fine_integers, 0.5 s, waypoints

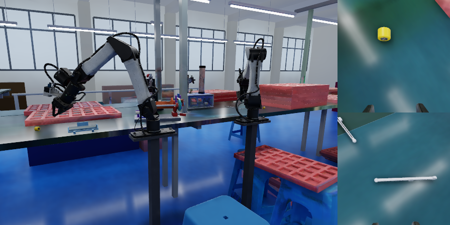R 320 -554 83, 53 -56 -63, -59 -78 19, 29. L 297 707 93, 40 50 -76, 84 -54 8, 37. Camera -882 649 288, 89 -42 -18, -43 -90 0
32048,-55449,8308,24082,-6928,10253,2897,29663,70716,9293,-23804,-13410,-9251,3703

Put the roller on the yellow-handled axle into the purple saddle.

29628,-62040,8426,22299,-9355,11707,3022,31895,76098,7144,-22836,-12979,-9676,3758
